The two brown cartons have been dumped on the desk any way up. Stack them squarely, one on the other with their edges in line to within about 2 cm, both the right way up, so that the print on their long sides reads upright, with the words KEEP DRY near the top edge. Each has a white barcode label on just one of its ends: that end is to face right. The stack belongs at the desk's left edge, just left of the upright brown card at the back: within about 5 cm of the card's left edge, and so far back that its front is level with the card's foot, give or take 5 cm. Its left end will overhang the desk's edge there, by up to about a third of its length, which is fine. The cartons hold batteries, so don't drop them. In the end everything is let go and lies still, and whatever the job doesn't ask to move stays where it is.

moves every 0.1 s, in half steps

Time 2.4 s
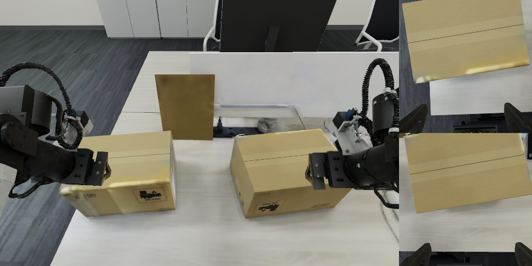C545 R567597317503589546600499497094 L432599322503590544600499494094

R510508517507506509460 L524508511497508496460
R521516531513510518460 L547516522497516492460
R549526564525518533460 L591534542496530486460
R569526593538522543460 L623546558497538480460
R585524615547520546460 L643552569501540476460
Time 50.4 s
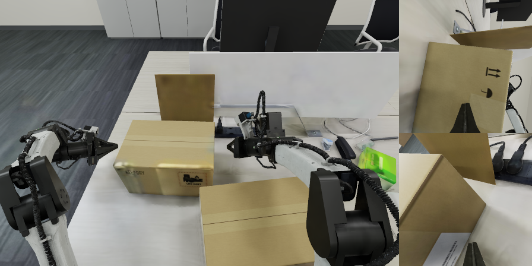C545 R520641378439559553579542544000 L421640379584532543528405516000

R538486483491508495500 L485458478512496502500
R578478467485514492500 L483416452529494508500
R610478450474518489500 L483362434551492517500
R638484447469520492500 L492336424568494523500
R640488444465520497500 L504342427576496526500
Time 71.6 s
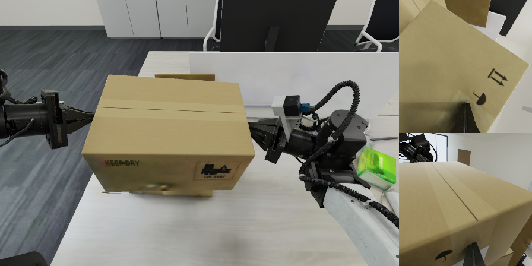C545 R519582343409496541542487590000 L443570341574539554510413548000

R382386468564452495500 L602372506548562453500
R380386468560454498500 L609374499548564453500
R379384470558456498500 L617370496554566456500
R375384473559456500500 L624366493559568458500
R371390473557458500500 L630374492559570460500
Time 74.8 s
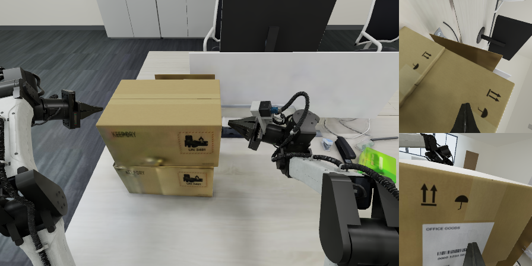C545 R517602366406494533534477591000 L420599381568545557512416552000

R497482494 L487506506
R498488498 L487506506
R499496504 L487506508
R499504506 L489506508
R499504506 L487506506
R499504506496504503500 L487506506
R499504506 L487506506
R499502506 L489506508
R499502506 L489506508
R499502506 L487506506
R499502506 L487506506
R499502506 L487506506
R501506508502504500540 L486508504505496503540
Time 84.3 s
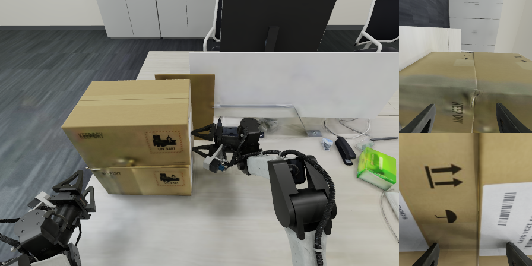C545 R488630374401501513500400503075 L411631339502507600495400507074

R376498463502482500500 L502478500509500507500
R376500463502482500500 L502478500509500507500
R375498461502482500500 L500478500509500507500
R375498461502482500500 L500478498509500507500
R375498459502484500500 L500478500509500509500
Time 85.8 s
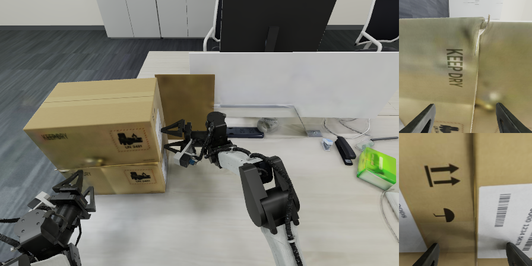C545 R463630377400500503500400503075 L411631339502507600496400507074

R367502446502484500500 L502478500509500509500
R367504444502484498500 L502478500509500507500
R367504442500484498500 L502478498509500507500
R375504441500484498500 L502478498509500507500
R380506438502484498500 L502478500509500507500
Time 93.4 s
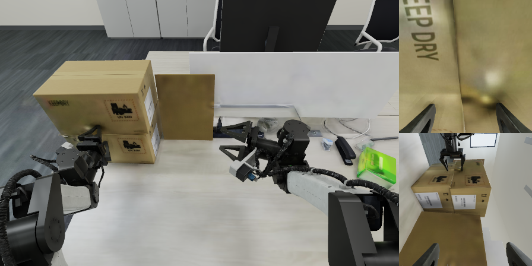C545 R511609357406500534500400500075 L410627382499501600501400501074

R513504506496504501500 L516516526494504497500
R513504506496504501500 L515518524494506497500
R513504506494504501500 L515518524494506497500
R513506506494504501500 L515518524494506497500
R513506506494504501500 L515518524494506497500
R513506506494504501500 L515518524494506497500
R513506508494504501500 L515518524494506497500
R513504508496504501500 L515518524494506497500
R513504506496504501500 L515518524494506497500
R511504505496504501500 L515518524494506497500
R509504505 L515518524494506497500
R509504505 L515518524494506497500
R509504505 L515518524494506497500
R509504505 L515518524494506497500
R509504505 L515518524494506497500
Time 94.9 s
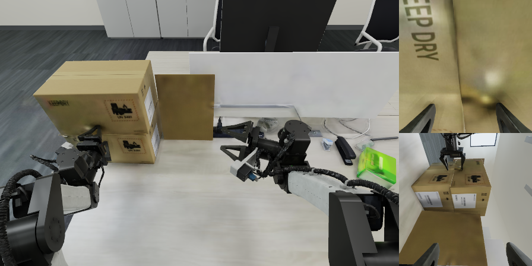C545 R512609357406500534500400500075 L410627382498501600501400501074

R509504505 L515518524494506497500
R505502505 L517518524494506497500
R503502504 L515518524494506497500
R501502504 L515518524494506497500
R500502502 L515518524494506497500
L517518524494506497500
R500502502 L515518524494506497500
L515518524494506497500
R500502502 L515518524494506497500
L517518524494506497500
L515518524494506497500
L523518495492506497500
L530518468490506497500
L530518472490506497500
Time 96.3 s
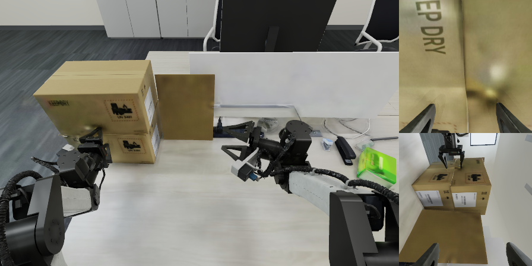C545 R512610357406500535500400501075 L412629379499503600500400503074

L522508487494504499500
L514500516
L512504527
L510502531
L507500533498504498500
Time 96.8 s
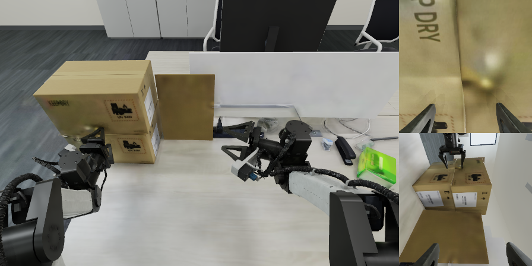C545 R512610357406501535500400502075 L414626379500501600500400501074

L506506529
L508510527496504499500
L510514527494504499500
L514512528496504499500
L513514535494504499500
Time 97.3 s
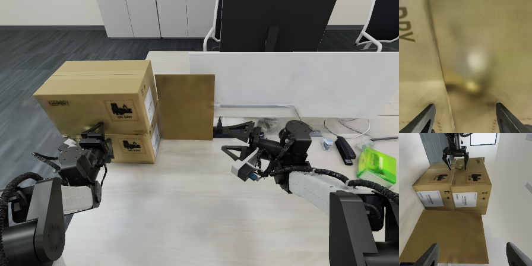C545 R512610357406501535500400502075 L415623381501498600501400498074

L511518539494504499500
L511518551494504499500
L511518563494504499500
L512520571494504499500
L512520571494504497500
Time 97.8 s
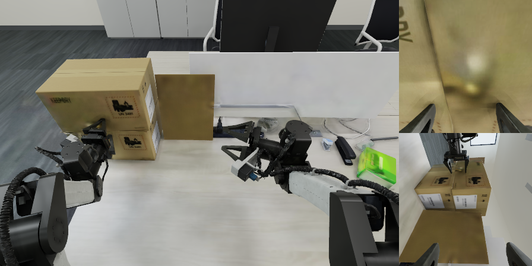C545 R512610357406501535500400502075 L415623386502498600502400498074

L514522569494502497500
L514524569492502497500
L512524569492502497500
L512526569492502497500
L512528569492500497500
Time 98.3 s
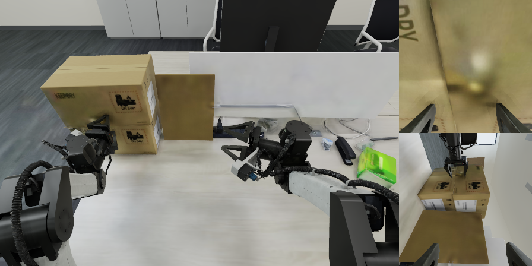C545 R512610357406501535500400502075 L415624392503499600501400499074

L500500500500500500500
L500500500500500500500
L502506486
L504494499
L502488500
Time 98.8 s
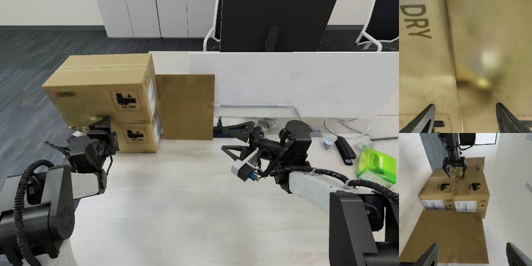C545 R512610357406501535500400502075 L416626392503501600501400501074

L500488500
L502488500
L502488500
L502488500
L500488500
L500488500
L500488500
L500488500
L502488500
L502488500
L502490500
L500492500
L500494502
L500494502
L495514509492500497500
L488534518483498494500
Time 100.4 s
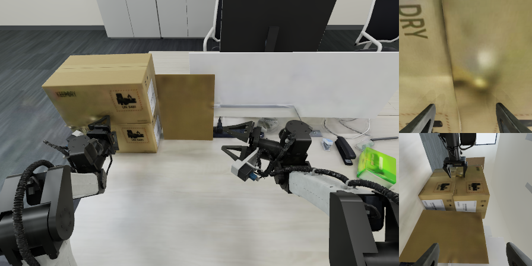C545 R512610357406501535500400502075 L416626392503501600501400501074

L491534525485498496500
L495528535487500496500
L497526535490500497500
L498534531489500495500
L498536529490500497500
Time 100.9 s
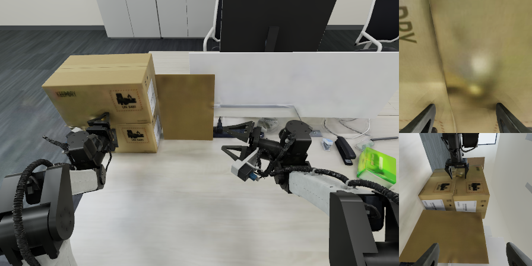C545 R512610357406501535500400502075 L415624394502501600501400501074

L498532529492500497500
L500528530492500497500
L502522532494500497500
L505518538496502499500
L506514544
L507514550
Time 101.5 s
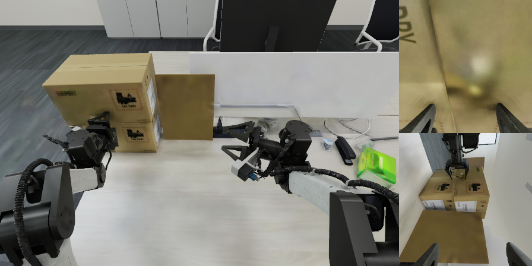C545 R512610357406501535500400502075 L415623396503502600501400502074

L507516552
L509518551
L509518551
L511518553
L511520553
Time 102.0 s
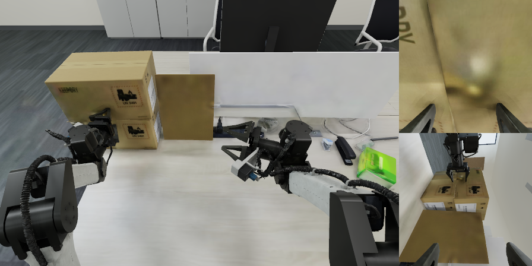C545 R512610357406501535500400502075 L414623400503502600501400502074

L511520553
L513522551
L513522551
L513524551
L513524553
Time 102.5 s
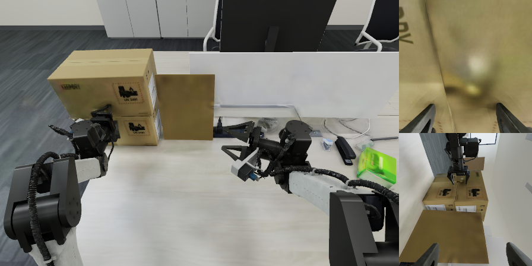C545 R512610357406501535500400502075 L414623405503501600501400501074

L515526552
L515526552
L515528550
L515530546
L516530542
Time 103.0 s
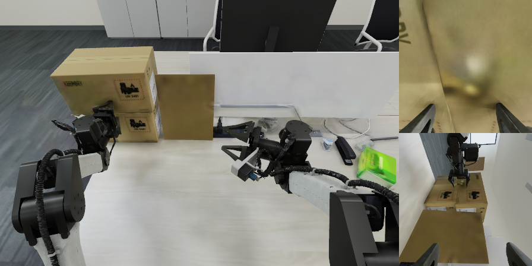C545 R512610357406501535500400502075 L414622410502501600501400501074

L510540531492500497500
L505550523489500495500
L501554508487498496500
L497558494485498496500
L497554466485498496500
L498550440485498496500
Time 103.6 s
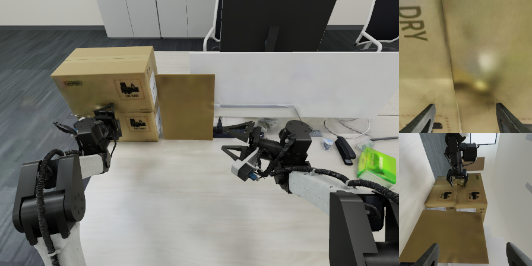C545 R512610357406501535500400502075 L415628407502506600500400506074

L500516409489500495500
L498462395
L492428386510500501500
L492424386512500500500
L498446401506504499500
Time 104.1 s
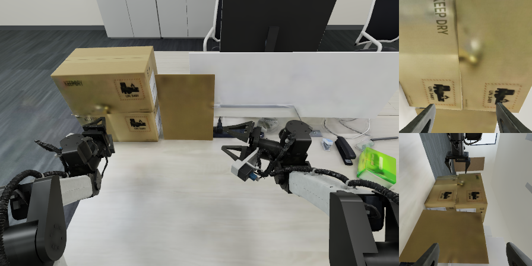C545 R512610357406501535500400502075 L414621385499507600499400507074

L503468417502506500500
L504486443498506498500
L506502459494506497500
L505514481494506497500
L505524491491506495500
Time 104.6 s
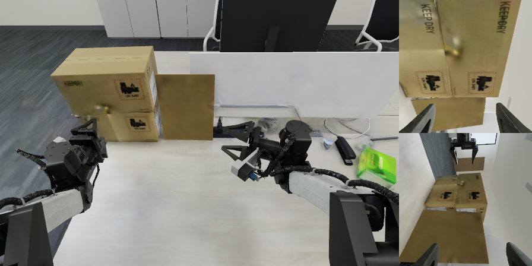C545 R512610357406501535500400502075 L414614374499502600501400502074

L502530498489506495500
L502528498489506495500
L502528500489506495500
L502528500489504495500
L502528500489504495500
L502528500489504495500
L502528500489504495500
L502528500489504495500
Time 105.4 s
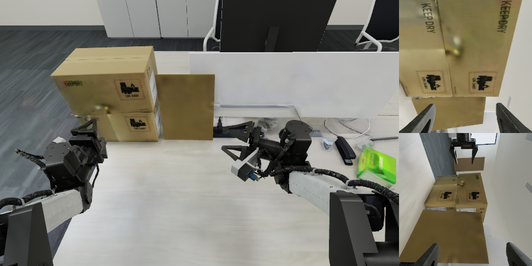C545 R512610357406501535500400502075 L414614374500503600500400503074

L502528500489504495500
L502526500492504497500
L500520500494502497500
L500516500
L500514500
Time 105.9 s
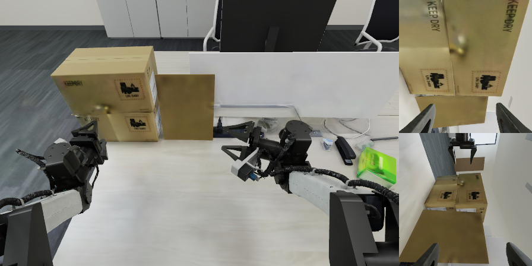C545 R512610357406501535500400502075 L414616374501505600500400505074

L500514500
L500512500
L500512500
L500512500
L500512500
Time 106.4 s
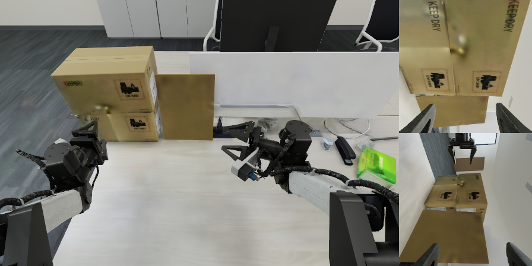C545 R512610357406501535500400502075 L414616374501505600500400505074

L500512500
L500510502
L500510502
L500510502
L500510500
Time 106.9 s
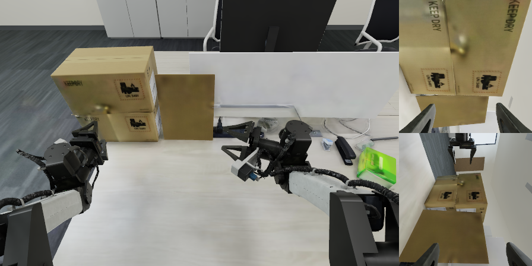C545 R512610357406501535500400502075 L414616374501506600500400506074

L500510500
L500510500
L500508502
L500508502
L500508502
L500508502
L500508502
L500508502
L500508502
L500508502
L500508502
L500508502
L500508502
L498506502
L500508502
L500506502
L500508502
L500506502
L500506502
L500508502
L500506502
done
